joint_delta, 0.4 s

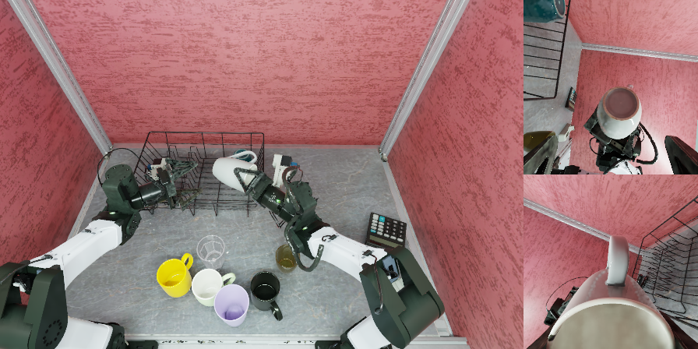R joints 31 88 48 44 -19 67, 375 -14 276, 64 77 5, 35 -23 -91, 79. L joints -8 83 48 30 53 -91, 377 113 264, 48 -88 -7, 12 -1 99, 97. Camera -107 -58 879, 63 -1 -78, 0 -100 1

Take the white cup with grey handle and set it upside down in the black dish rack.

R499503500499499501459 L458531552484458494501
